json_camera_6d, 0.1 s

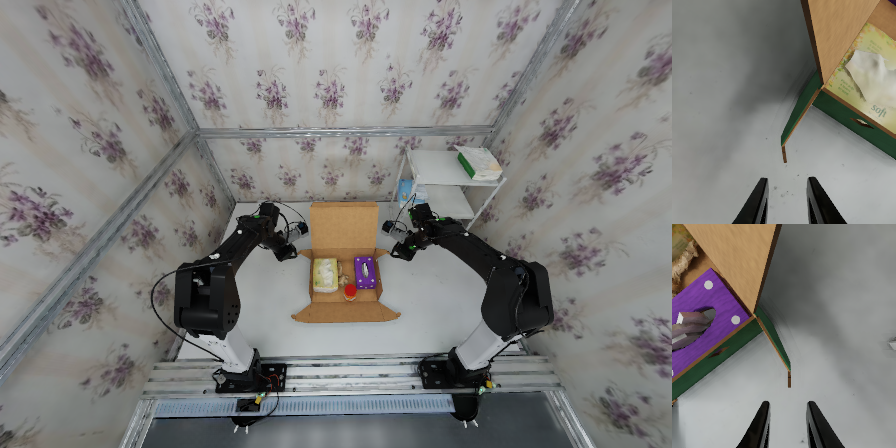R 224 106 802, -36 39 85, 61 -59 53, 27. L -164 110 801, 34 43 83, 56 62 -55, 28. Camera 788, 1 -64 -77
{"right": {"position": [0.224, 0.106, 0.802], "rotation": [-0.710, -0.704, 0.028, 0.607, -0.591, 0.531], "gripper": 0.027}, "left": {"position": [-0.164, 0.110, 0.801], "rotation": [0.755, -0.655, 0.029, 0.558, 0.618, -0.553], "gripper": 0.028}}

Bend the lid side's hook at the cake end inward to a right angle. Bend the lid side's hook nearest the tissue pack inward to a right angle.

{"right": {"position": [0.219, 0.110, 0.819], "rotation": [-0.712, -0.701, 0.031, 0.614, -0.601, 0.512], "gripper": 0.028}, "left": {"position": [-0.157, 0.112, 0.817], "rotation": [0.754, -0.657, 0.004, 0.555, 0.632, -0.541], "gripper": 0.028}}
